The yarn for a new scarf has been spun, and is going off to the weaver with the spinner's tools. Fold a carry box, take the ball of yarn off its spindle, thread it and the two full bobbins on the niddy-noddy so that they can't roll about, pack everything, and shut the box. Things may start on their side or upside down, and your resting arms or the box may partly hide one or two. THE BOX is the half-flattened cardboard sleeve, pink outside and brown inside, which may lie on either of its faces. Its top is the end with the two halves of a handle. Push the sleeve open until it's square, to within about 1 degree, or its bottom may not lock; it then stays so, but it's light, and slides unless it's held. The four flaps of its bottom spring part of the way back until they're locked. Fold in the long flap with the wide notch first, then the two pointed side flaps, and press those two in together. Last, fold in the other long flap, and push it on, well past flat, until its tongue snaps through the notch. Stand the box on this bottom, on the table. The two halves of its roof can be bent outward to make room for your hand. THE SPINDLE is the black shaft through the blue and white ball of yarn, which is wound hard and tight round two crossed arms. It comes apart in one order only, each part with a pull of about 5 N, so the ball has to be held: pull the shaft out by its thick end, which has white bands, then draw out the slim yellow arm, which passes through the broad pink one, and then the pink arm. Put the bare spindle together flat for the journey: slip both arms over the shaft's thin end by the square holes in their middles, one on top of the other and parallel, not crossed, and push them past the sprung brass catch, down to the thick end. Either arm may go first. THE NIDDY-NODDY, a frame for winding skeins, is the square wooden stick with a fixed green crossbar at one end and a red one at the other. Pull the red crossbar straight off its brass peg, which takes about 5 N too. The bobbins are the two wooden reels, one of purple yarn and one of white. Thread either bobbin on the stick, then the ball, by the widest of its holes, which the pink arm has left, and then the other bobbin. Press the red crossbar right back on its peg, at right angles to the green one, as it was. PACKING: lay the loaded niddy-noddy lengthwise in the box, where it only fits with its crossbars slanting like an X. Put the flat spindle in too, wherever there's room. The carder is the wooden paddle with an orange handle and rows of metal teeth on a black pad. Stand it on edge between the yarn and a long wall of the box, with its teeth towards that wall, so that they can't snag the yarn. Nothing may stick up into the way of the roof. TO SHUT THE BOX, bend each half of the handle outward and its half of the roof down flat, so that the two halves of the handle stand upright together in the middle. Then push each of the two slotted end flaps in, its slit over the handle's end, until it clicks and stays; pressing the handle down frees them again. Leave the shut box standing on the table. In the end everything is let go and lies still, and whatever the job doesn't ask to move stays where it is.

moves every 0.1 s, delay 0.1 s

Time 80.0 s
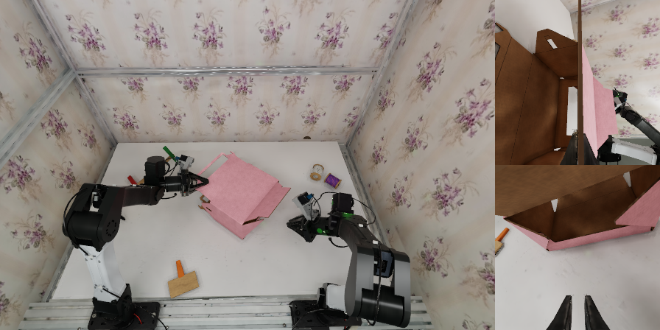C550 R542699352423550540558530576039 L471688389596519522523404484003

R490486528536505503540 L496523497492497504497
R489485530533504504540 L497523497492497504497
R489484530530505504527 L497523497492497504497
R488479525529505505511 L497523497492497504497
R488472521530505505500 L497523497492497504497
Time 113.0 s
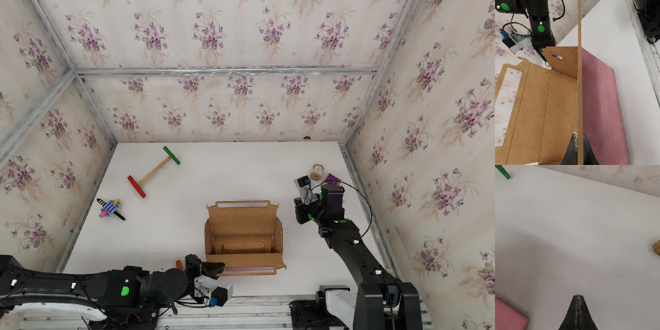C550 R549688369461558572589502546000 L491674308575544550502574432002

L496509501500500504498
L496509500500500504498
L496508500500500504498
L496508500500500504498
L497507500500500503498
L497506500
L497506500
L498505500
L498504500
L498504500
L498503500
L499503499
L499503499500500502524
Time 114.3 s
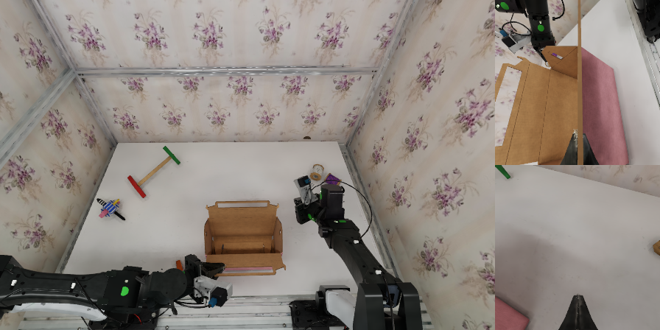C550 R549688369461558572589502546000 L491674308575544550502574433002

L499502500500500502524
L502496500499500498518
L511478500499500489500
L514471499499500485500
L515471499499500485500
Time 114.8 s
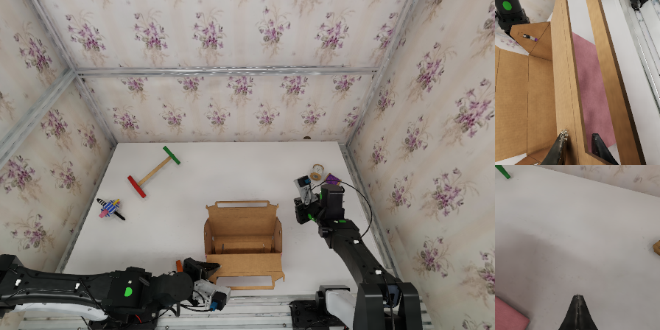C550 R549688369461558572589502546000 L486683308567555550490574433025

L500464489499500486500
L486458480499500487500
L472453475498498489500
L463458478498495493500
L459466497495484497520
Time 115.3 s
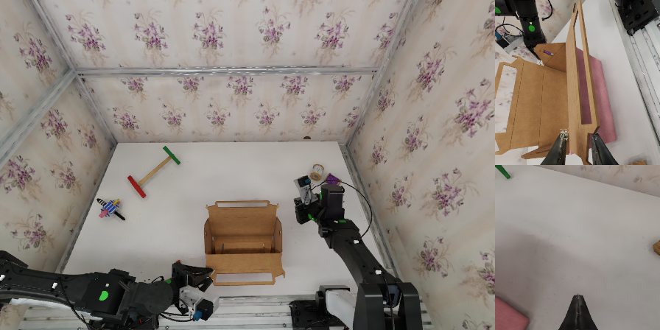C550 R549688369461558572589502546000 L481670299576547546496573432025

L456471512492476500520
L454471530489466500511
L452470537487461499500
L455476540487459497500
L457482541488457497500
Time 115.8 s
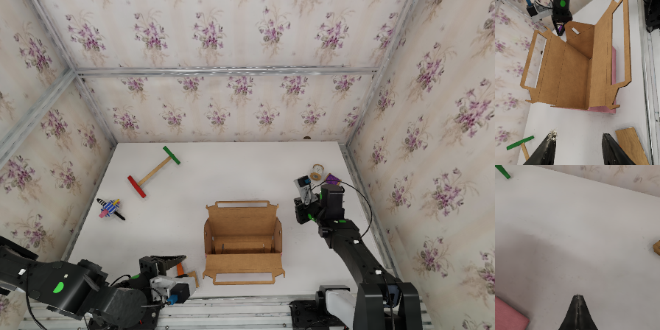C550 R549688369461558572589502546000 L466656306558554561521563425044

L464492541489458496500
L471497539489460495500
L477502539490461493500
L483504537489464491500
L485506537489465489500
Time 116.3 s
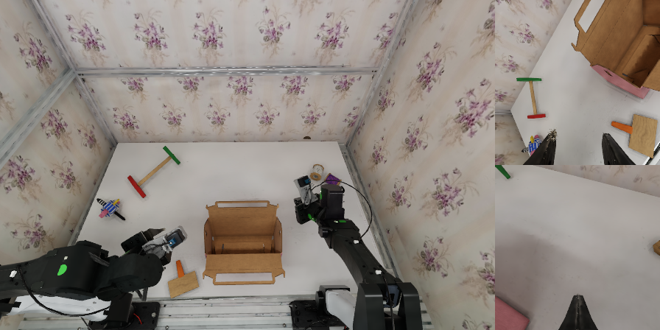C550 R549688369461558572589502546000 L452655323521562576560553440044

L486506538490465487500
L484505539492466485500
L484504540493466483500
L480504540495466482500
L477504541497466481500
